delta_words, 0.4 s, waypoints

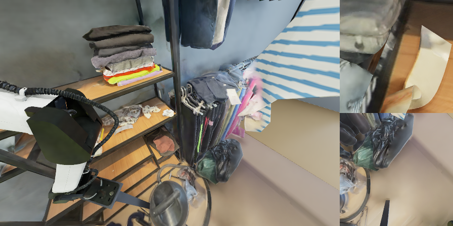R 517 169 170, 10 88 46, 98 -1 -21, 94. L -546 107 169, -64 45 62, 70 -1 72, 76. Camera 768, -7 67 74, 99 11 0

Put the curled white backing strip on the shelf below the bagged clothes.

L left 20 down 23 away 14 cw 13 open 1
